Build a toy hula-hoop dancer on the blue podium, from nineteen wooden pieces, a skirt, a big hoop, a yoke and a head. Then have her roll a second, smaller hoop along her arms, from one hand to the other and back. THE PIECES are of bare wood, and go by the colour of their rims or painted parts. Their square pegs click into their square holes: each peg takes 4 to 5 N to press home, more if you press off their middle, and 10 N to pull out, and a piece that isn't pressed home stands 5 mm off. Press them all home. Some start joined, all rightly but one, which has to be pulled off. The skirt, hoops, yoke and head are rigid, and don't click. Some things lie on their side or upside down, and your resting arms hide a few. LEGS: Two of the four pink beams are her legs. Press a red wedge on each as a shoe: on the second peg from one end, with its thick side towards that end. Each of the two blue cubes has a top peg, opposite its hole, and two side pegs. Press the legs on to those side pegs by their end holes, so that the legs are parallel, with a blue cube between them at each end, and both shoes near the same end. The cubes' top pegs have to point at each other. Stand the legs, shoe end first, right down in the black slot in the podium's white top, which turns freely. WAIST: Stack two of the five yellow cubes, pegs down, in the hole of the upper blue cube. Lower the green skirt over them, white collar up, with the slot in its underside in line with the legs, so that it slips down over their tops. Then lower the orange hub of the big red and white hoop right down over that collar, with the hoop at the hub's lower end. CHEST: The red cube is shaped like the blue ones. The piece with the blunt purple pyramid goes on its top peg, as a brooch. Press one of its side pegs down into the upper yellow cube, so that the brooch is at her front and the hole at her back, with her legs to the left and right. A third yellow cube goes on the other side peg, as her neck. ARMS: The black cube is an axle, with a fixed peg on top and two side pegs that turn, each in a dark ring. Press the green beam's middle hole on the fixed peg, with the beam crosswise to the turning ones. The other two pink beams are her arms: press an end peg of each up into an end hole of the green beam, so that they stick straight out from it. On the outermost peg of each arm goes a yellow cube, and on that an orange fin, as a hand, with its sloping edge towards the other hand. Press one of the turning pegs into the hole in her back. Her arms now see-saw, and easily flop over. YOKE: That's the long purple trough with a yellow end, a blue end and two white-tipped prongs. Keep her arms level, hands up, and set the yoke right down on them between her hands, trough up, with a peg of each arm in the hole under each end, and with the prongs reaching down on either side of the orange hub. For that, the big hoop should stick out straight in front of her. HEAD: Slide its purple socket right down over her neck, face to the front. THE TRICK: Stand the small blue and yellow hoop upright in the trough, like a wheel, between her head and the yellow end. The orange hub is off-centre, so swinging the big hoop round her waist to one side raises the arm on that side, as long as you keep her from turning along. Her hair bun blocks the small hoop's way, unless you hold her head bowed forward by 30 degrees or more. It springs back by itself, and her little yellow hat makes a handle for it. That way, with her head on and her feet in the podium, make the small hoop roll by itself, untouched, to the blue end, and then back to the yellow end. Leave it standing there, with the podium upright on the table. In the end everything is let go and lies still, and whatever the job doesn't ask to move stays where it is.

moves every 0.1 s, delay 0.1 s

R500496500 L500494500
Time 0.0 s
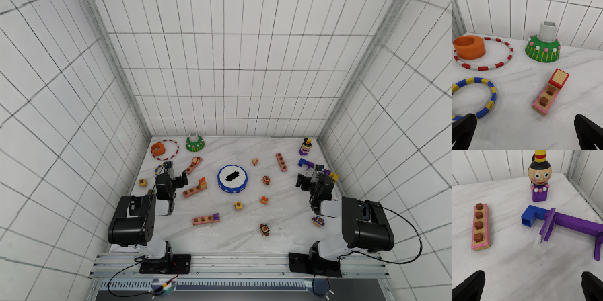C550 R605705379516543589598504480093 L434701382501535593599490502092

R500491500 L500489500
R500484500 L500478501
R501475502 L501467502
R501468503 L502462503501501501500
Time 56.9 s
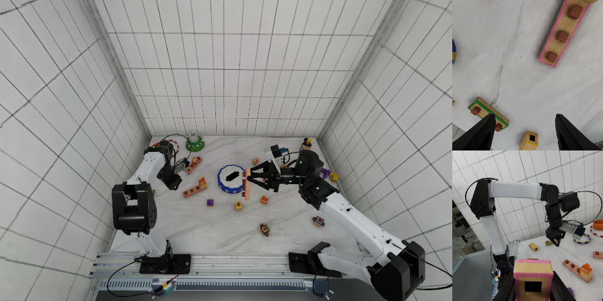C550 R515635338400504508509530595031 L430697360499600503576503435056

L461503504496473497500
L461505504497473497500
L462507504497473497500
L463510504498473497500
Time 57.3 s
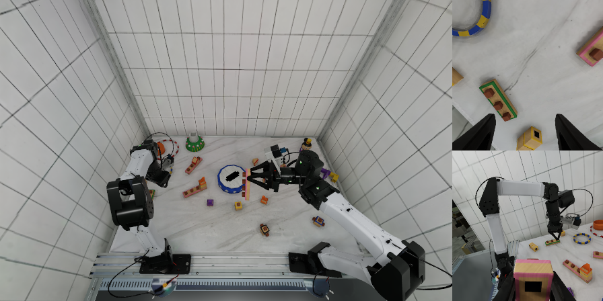C550 R515635338400504508509530595031 L416699362499600501591502458056

L464513505498474497500
L476509505499481498500
L482512505500484498500
L486512505500486498500
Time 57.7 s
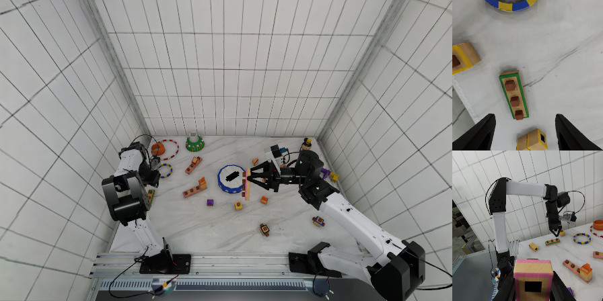C550 R515635338400504508509530595031 L405702363499600499598501479056

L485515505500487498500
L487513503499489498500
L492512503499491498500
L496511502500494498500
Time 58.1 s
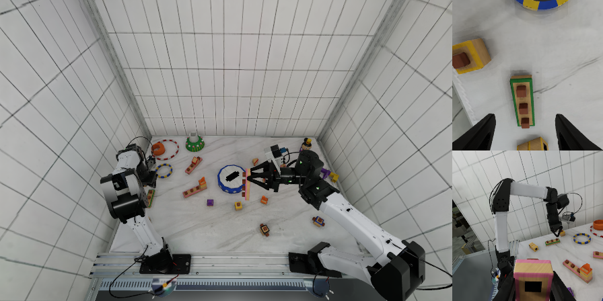C550 R515635338400504508509530595031 L400707364499600499599501490056

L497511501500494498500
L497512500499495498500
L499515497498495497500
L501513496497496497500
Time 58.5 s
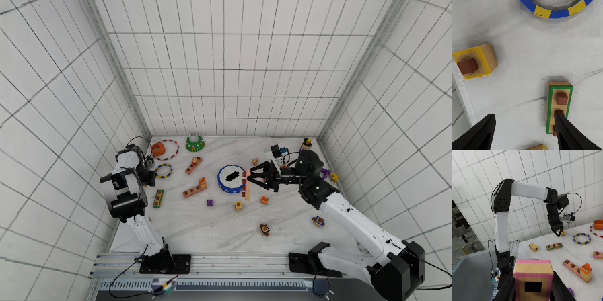C550 R515635338400504508509530595031 L399708366498600502600502493056

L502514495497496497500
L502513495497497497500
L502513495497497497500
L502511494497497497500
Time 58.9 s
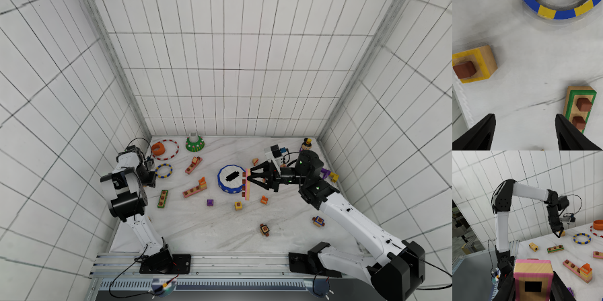C550 R515635338400504508509530595031 L398711366498600502600502494056

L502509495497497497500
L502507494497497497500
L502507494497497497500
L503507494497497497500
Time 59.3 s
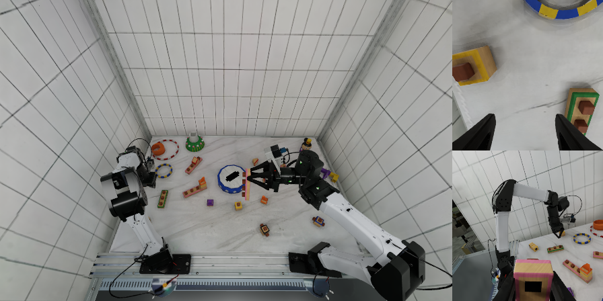C550 R515635338400504508509530595031 L398711366498600502600502494056

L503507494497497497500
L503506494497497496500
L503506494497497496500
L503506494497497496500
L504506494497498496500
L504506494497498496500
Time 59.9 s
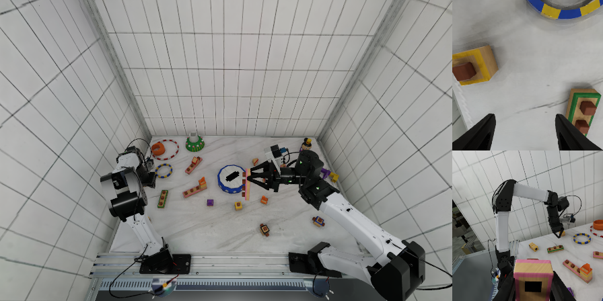C550 R515635338400504508509530595031 L398712366498600502600502495056

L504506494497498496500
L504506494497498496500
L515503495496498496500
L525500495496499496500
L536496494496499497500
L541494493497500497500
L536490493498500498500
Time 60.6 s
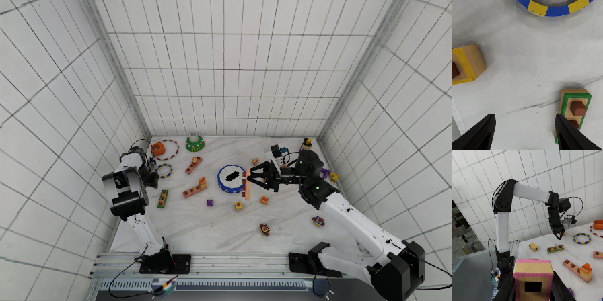C550 R515635338400504508509530595031 L403713366499600499600501495056

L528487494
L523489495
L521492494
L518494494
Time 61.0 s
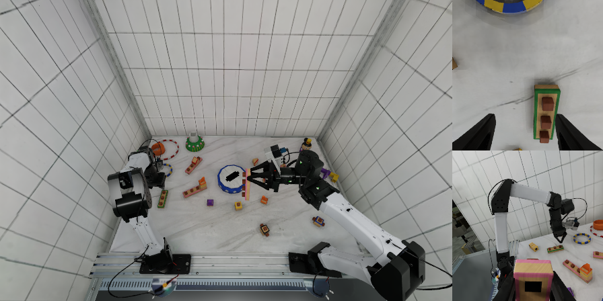C550 R515635338400504508509530595031 L411712365499600499600501494056

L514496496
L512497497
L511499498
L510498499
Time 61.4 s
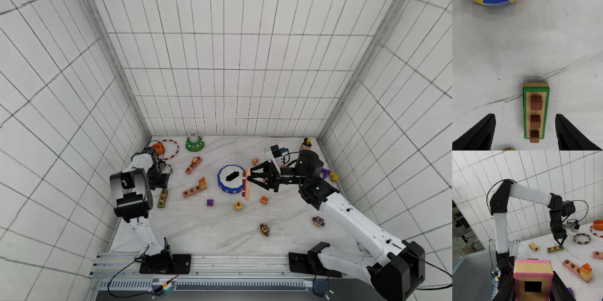C550 R515635338400504508509530595031 L414713364500600497600500495056

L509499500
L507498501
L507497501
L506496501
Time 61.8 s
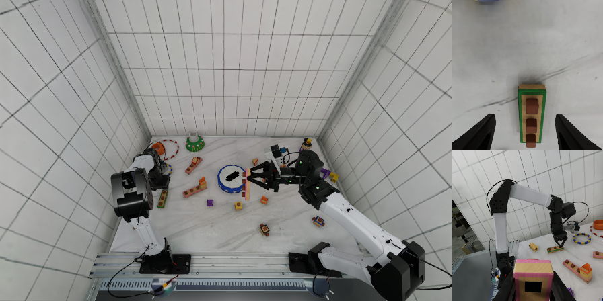C550 R515635338400504508509530595031 L415715363500600497600500495056

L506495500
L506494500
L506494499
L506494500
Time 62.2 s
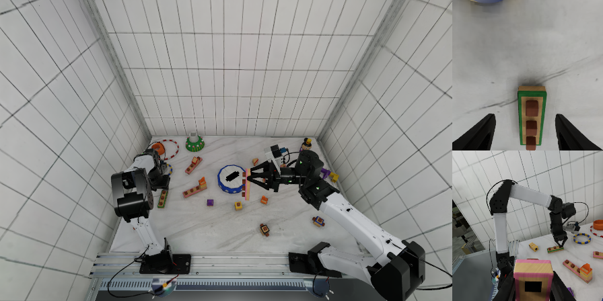C550 R515635338400504508509530595031 L415715364500600498600500495056

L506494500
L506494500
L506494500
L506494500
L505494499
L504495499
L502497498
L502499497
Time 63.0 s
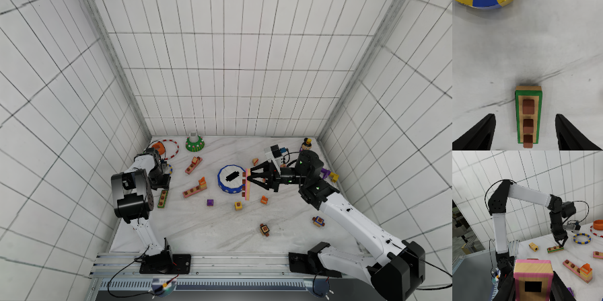C550 R515635338400504508509530595031 L416713364500600499600500496056

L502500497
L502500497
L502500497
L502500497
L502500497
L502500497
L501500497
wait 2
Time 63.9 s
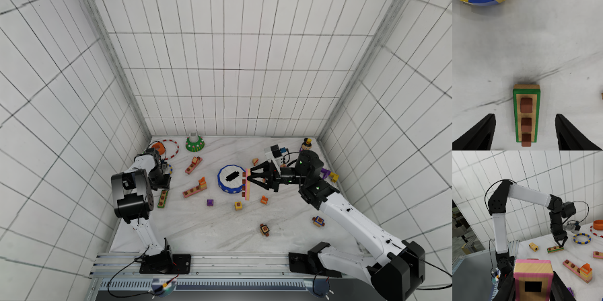C550 R515635338400504508509530595031 L416714364500600499600500496056

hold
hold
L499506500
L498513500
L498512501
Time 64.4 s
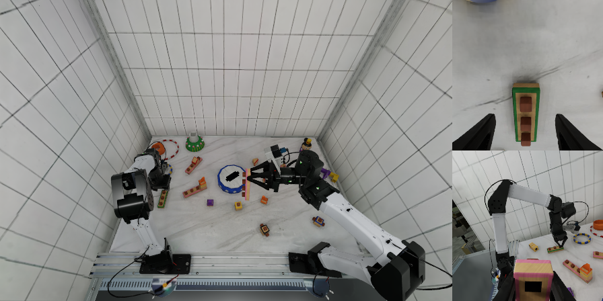C550 R515635338400504508509530595031 L416714363501600498600499496056

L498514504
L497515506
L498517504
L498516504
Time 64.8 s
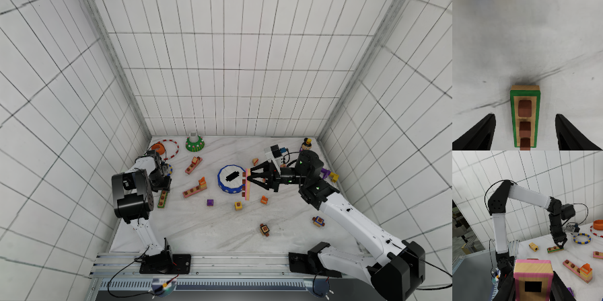C550 R515635338400504508509530595031 L416716363500600499600500496056

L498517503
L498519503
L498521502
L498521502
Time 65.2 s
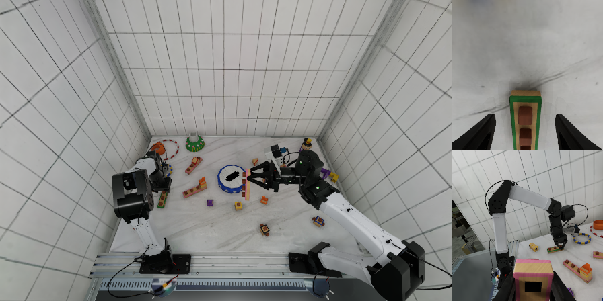C550 R515635338400504508509530595031 L416718363500600500600500496056

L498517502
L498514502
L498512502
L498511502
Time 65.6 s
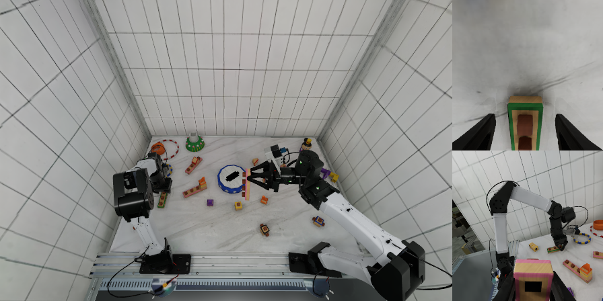C550 R515635338400504508509530595031 L416720363500600500600500496056

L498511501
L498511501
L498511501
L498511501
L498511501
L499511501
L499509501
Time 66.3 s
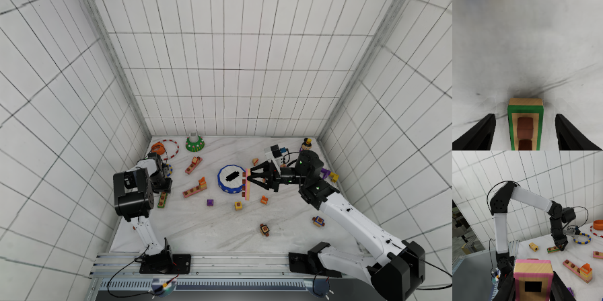C550 R515635338400504508509530595031 L416721363500600499600500496056

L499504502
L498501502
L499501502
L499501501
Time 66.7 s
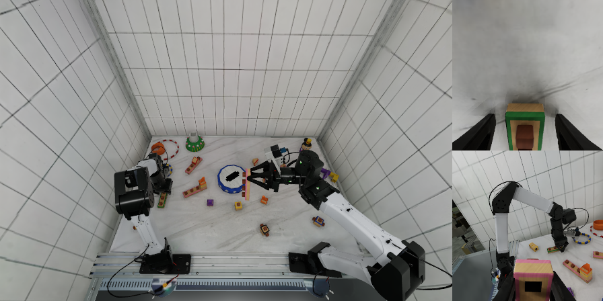C550 R515635338400504508509530595031 L416723363500600499600499496056

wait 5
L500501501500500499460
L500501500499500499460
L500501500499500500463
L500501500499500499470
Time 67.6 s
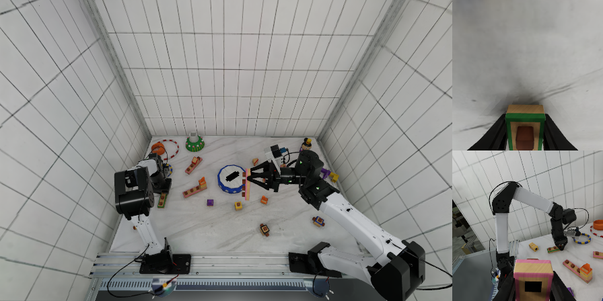C550 R515635338400504508509530595031 L416723363500600499600499496031

L500501500499500499470
L500500500499500499470
R499502504504500500490 L500494501
R498503508508500501490 L500487501
R497504514514500502490 L503476502
R496507520519501503490 L504467502501500499490
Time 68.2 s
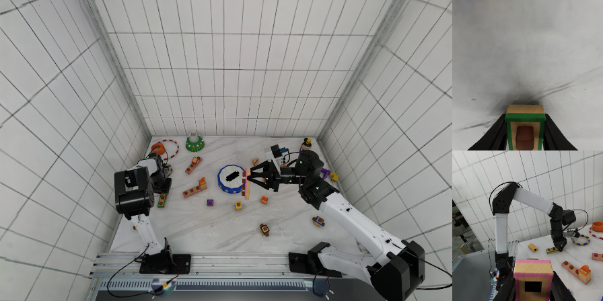C550 R515634338400503509509526596030 L416722364501600498600499496031

R495508523524502504490 L510459502503497496490
R495507523527501504490 L515454502504495494490
R495504522530501505490 L525451504506491489490
R496502523531502505490 L533452505507489486490
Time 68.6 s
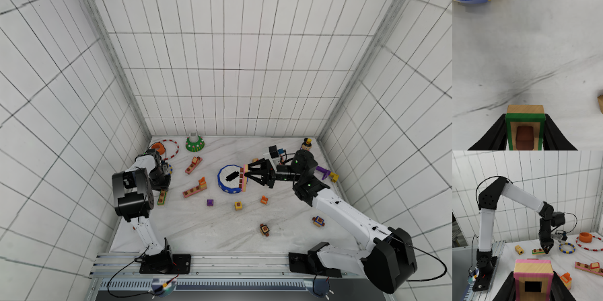C550 R513638345401499511511509599030 L418714364505600499600495498031

R498501515524501504490 L528464502505491488490
R498501514524501504490 L531465501504490486490
R498501515525502504490 L533464503504489484490
R498503513521502503490 L529466504505490486490
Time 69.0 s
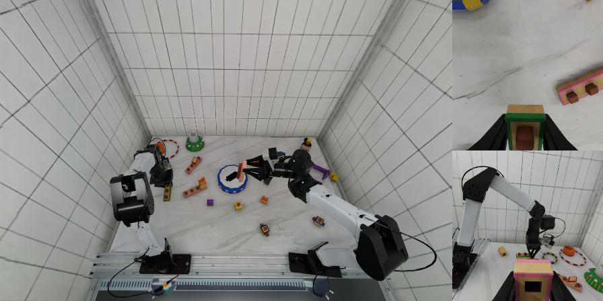C550 R512638350401493511512487598031 L426706365517598503598483506031

R498506515521502503490 L532462505505490485490
R498506516522503503490 L535459505505489483490
R498505515520502503490 L531463504504490485490
R498507516520503502490 L534460504503490483490
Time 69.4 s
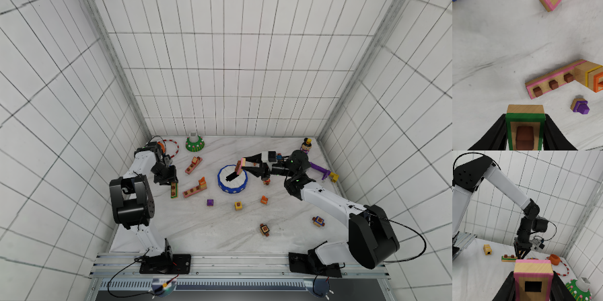C550 R511639354401488511514469594031 L435699367530595508594469515031

R498505516522503503490 L536459503502490482490
R499504514520503502490 L531462503502492484490
R498504515521503503490 L534459502501492482490
R498502516523504503490 L536457501500491481490
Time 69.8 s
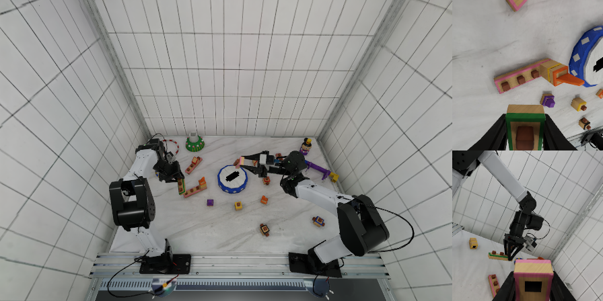C550 R511642358402484510517453587031 L443692368543589510587455523030

R498501514520503503490 L532461501500492483490
R495499514519503503490 L534458500499493482490
R493496513519503503490 L536455500498493480490
R492496511516503503490 L531459500499494483490
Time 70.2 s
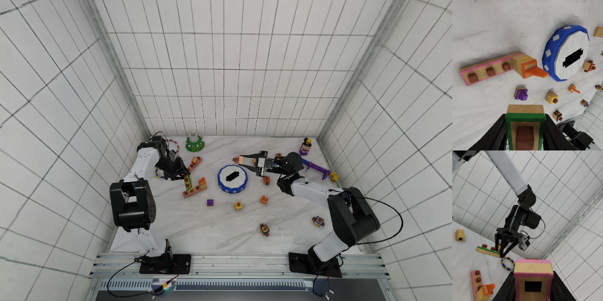C550 R510644361402480510520440577031 L452684369556582511577443530030

R489497509513502502490 L534457499498494481490
R487497509510503501490 L535455498496494480490
R487497508507502501490 L531458498497495482490
R488498507504502501490 L533455498496496481490
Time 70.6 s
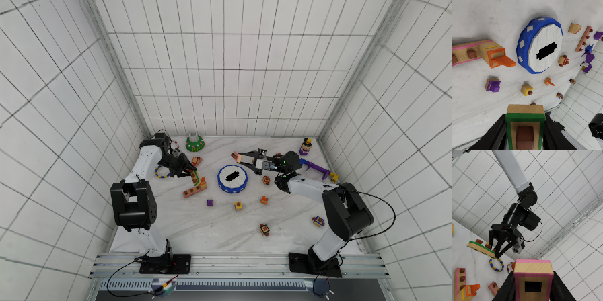C550 R508643363403478508521431569031 L460677369568573511565434537030

R489501508 L534454496494497480490
R491501509 L529458497495498482490
R492501508 L532457496493498481490
R494501508 L533458495490498480490
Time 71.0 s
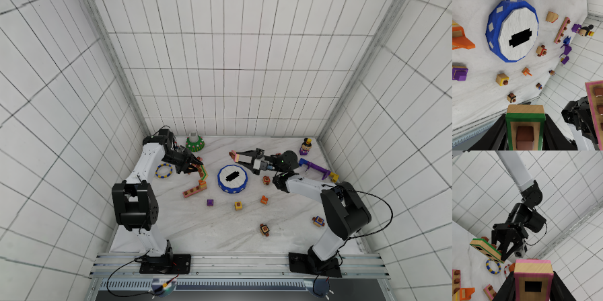C550 R506642363403477507521429567031 L468667370578562509553427543030

R494502508 L529463495492499483490
R494503508 L530462496490500482490
R494503508 L531461497488501480490
R494503508 L526466498490501483490
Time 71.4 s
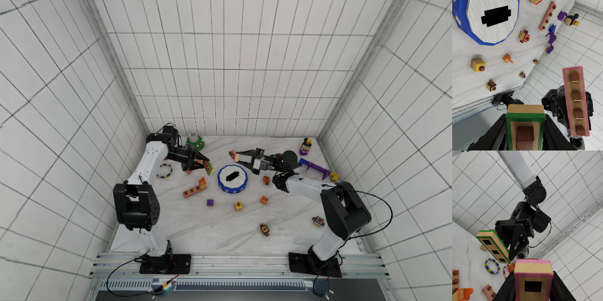C550 R506642363403477507522429567031 L476659369586551505542424549030

R495503507 L527466496489502483490
R495502507 L525466495489502484490
R495502507 L525465496490502484490
R495502507 L518472497493502488490
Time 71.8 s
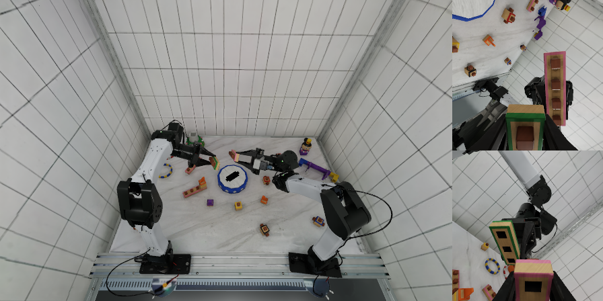C550 R506642363403477507522429567031 L484652368592539499532425557031

R495502507 L514475498494502489490
R495502507 L512476499495502490490
R495503506 L513477497495502490490
R497504505 L513478497496503491490
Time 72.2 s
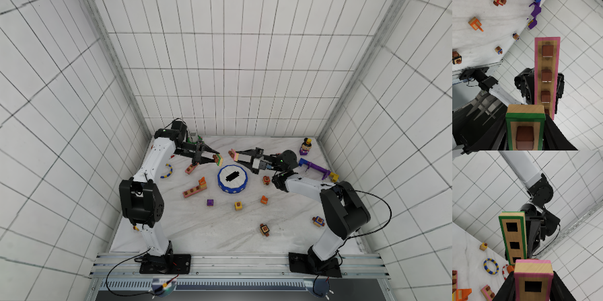C550 R506642364403477508522429566031 L487649368595532496528427562031

R498503503 L512478497497503491490
R499501502 L509480498498502493490
L508482498498502493490
L508482498498502493490
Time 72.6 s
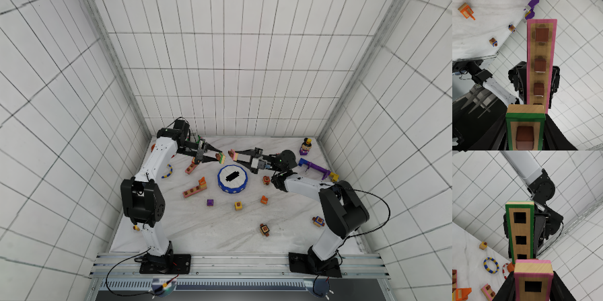C550 R505642365403477509523429567031 L490646368596527493525429566031

L509481498498503493490
L508483498499503494490
L506484498500502494490
L503487497500501495490
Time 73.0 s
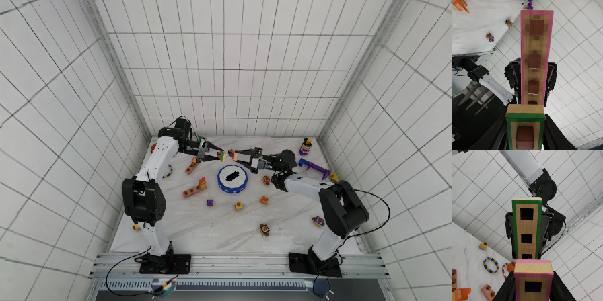C550 R505642365403477509523429567031 L491644368597524492523429567031

L503488497500501496490
L502489496500502496490
L502490495500502496490
L502490495501502496490
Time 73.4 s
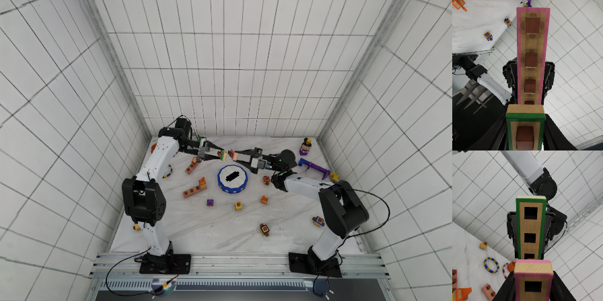C550 R505642365403477509523430567031 L492643369597523492523430568031

L502490496502502497490
L502490496502502497490
L502490496502502497490
L502489497502501497490
